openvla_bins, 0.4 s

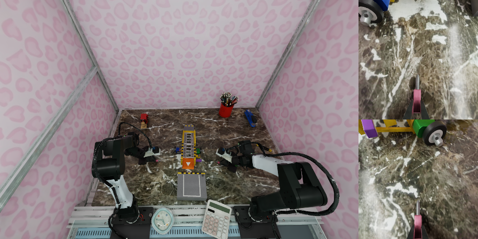R 256 262 892, -56 31 77, 44 -68 59, 8. L -155 249 914, 65 49 57, 3 74 -67, 8. Camera 876, -2 -65 -76

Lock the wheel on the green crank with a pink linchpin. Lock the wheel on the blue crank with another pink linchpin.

128 127 127 128 128 128 0 128 128 128 127 128 128 0
